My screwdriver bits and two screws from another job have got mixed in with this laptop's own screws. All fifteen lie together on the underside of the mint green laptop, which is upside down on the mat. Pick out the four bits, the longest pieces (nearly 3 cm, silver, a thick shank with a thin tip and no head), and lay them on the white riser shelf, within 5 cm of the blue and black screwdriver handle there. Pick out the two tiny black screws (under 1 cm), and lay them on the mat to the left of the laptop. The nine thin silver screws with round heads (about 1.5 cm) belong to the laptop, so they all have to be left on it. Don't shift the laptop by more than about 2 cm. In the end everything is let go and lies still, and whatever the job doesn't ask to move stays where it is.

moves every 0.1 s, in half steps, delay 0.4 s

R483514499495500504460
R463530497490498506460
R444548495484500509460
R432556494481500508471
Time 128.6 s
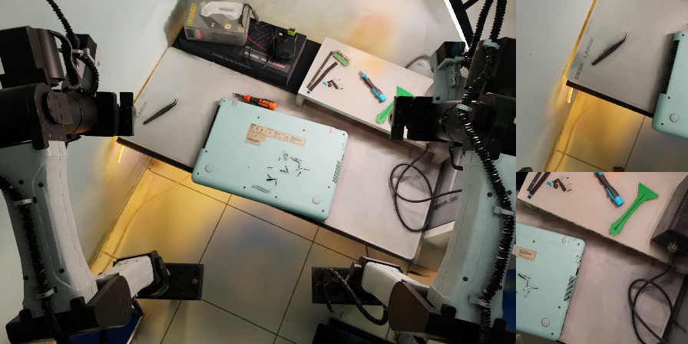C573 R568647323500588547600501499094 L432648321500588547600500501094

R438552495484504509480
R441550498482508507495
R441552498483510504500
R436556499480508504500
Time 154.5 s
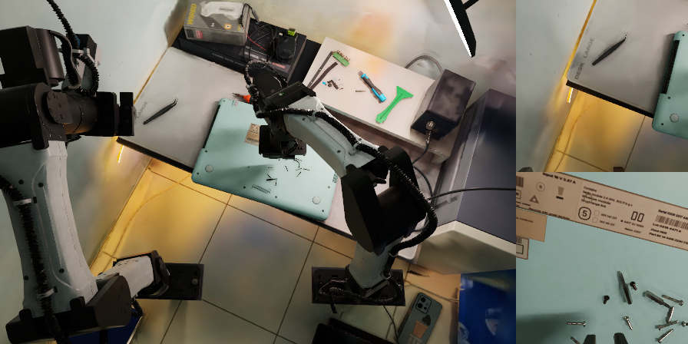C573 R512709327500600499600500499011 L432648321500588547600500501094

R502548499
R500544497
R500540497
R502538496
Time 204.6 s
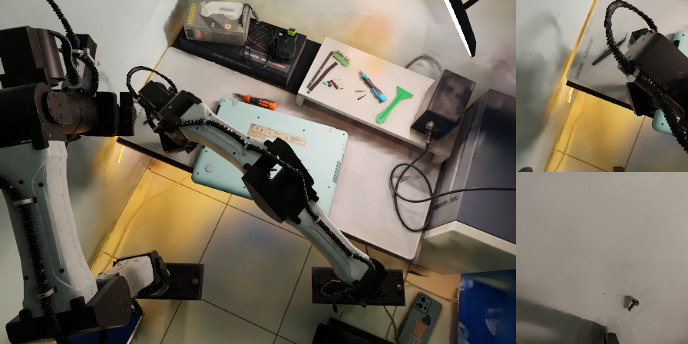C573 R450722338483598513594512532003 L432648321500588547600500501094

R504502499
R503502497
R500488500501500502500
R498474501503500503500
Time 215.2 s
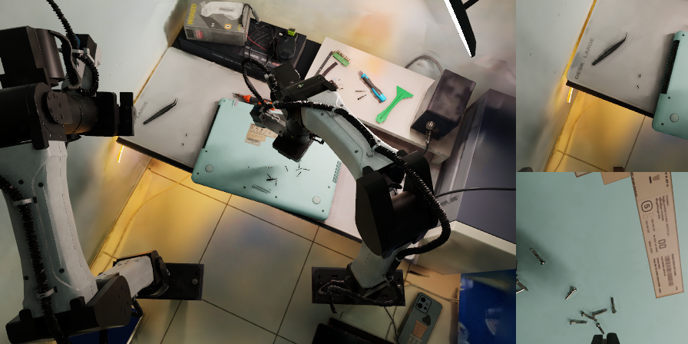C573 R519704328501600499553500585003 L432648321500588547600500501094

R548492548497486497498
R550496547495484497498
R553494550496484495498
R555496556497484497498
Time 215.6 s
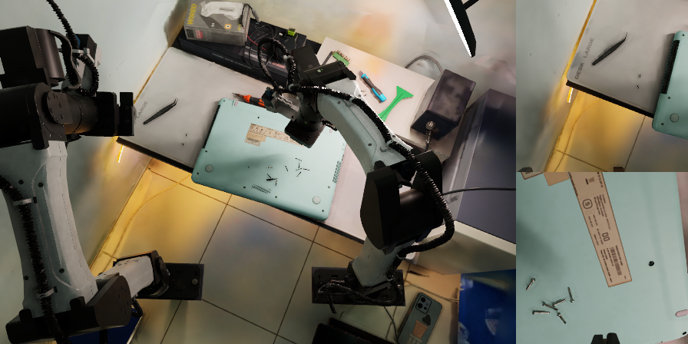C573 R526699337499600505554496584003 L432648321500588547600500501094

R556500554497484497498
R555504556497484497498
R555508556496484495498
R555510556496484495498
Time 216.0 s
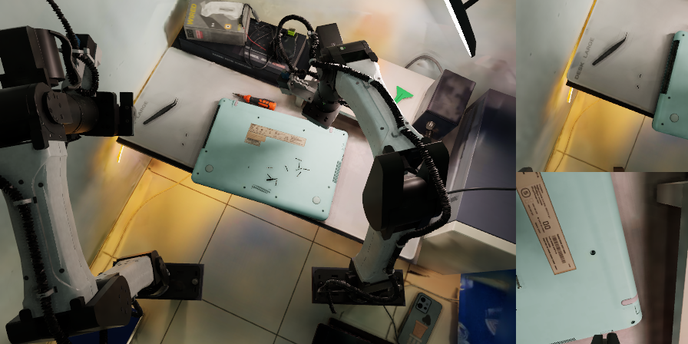C573 R534696347499600508550494586003 L432648321500588547600500501094

R552514555496484495498
R555516556496486495498
R558518556496486495498
R555520553495486497498
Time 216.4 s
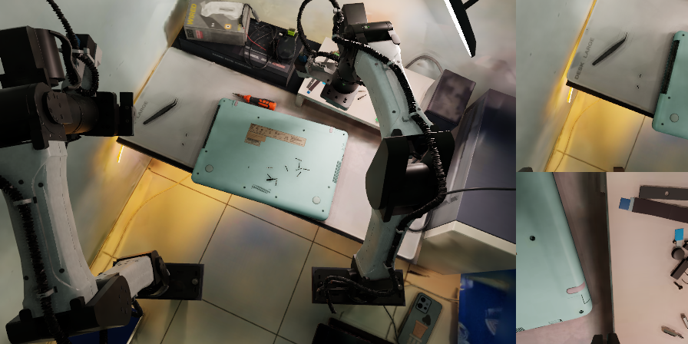C573 R544694358499599511546491588003 L432648321500588547600500501094

R537522532493488498498
R524540516490490498498
R512552505489490499498
R511558509490490498498
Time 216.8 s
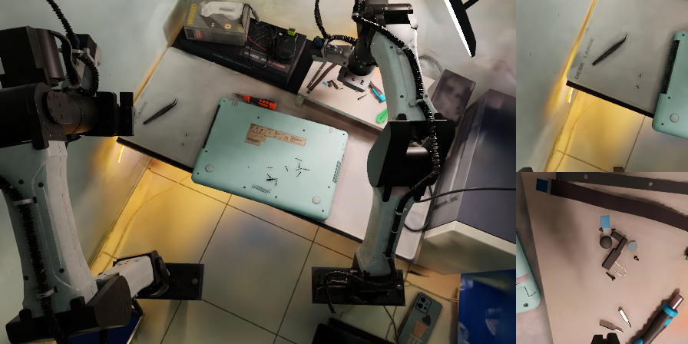C573 R553693369500599514542487590003 L432648321500588547600500501094

R513556515493494498498
R511548517497496500498
R509542516497496500498
R504540515
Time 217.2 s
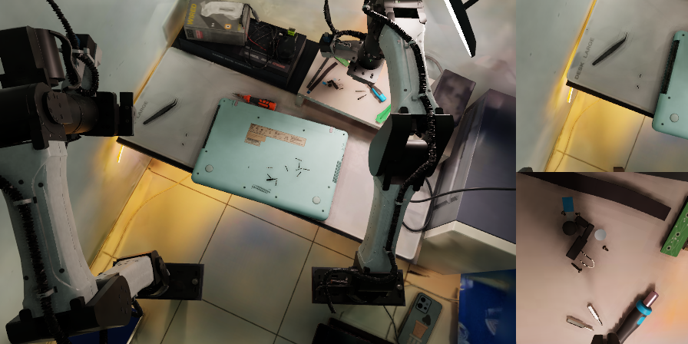C573 R558696373501599513538488592003 L432648321500588547600500501094

R502546514
R500546513497498500498
R500548513494498500498
R499550508493498501498
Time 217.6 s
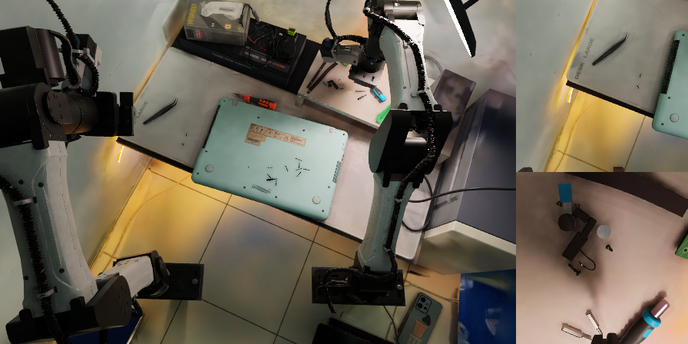C573 R559700373501600510536491593003 L432648321500588547600500501094

R501546507
R501530510
R499522511
R499522511
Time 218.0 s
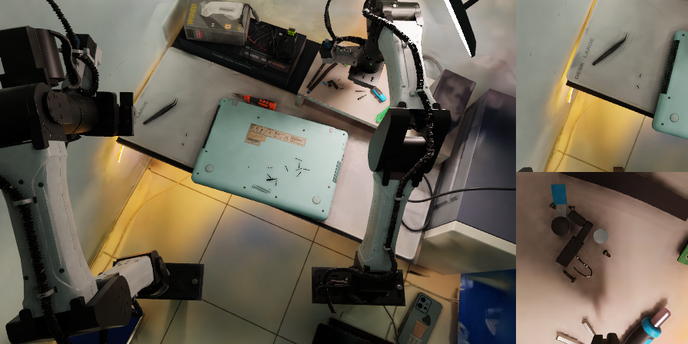C573 R559702373501600509536492593003 L432648321500588547600500501094

R500522513
R501522510
R501516507
R500506506
hold
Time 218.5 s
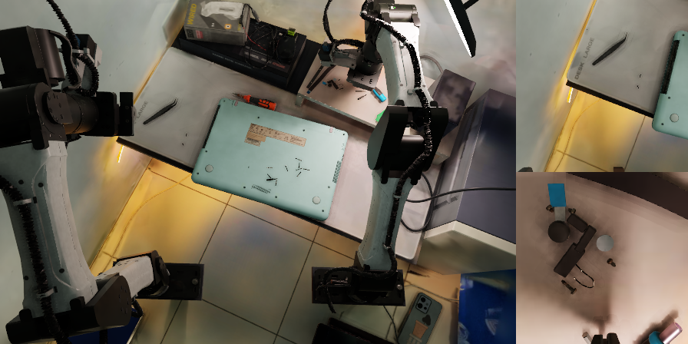C573 R559705373501600507535493593003 L432648321500588547600500501094

hold
hold
R498502501500502500514
R500502500500502500507
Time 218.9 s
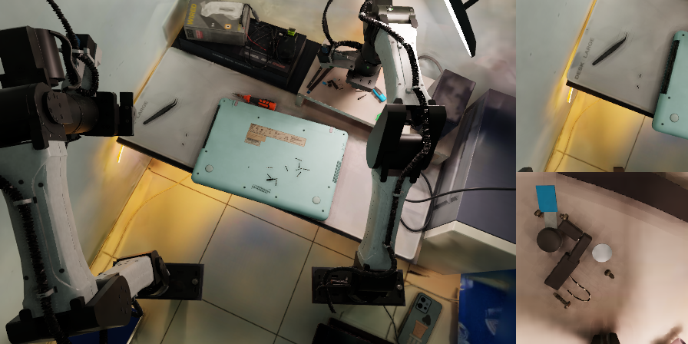C573 R559707374501600506535494593003 L432648321500588547600500501094

hold
R499502496
R498502494
R499502496
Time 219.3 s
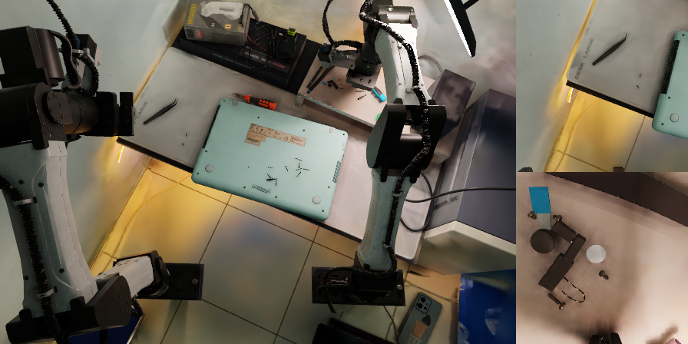C573 R559707375501600508535493593009 L432648321500588547600500501094

R499502496
R499488498503500500500
R499474498506500500500
R499458498508500501500
R498442501513500500500
R498430501516500500500
R498416501518500500500
R486408486517496499500
R473404471514490498500
R453422448508486501500
R439442434504482499500
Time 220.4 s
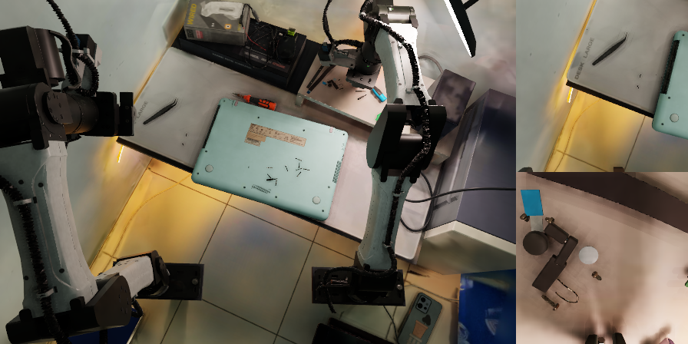C573 R559706375501600509535492593009 L432648321500588547600500501094

R428462430503478500500
R425466435504478499500
R428468440508480501500
R433466439508480501500
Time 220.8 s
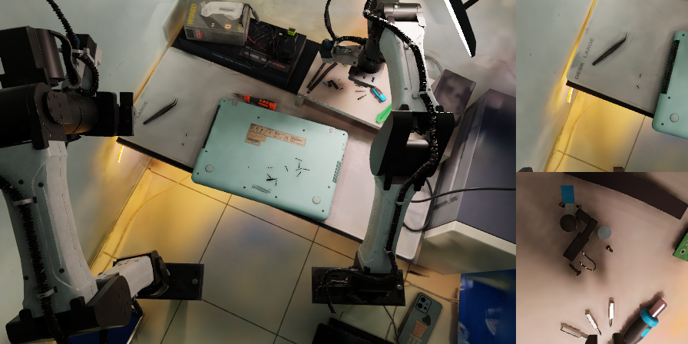C573 R558699371501599511534489593009 L432648321500588547600500501094

R450464456510486502500
R448464457510486502500
R445470450507486502500
R433476433504484502500
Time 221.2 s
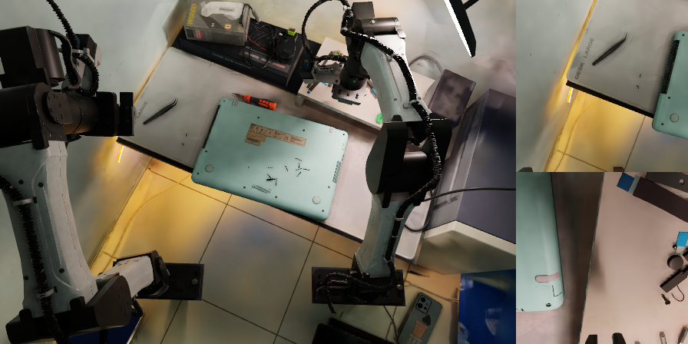C573 R547699359500600506524494597009 L432648321500588547600500501094

R445472447507488502500
R446470449507490502500
R448472447507490502500
R439476434505488503500
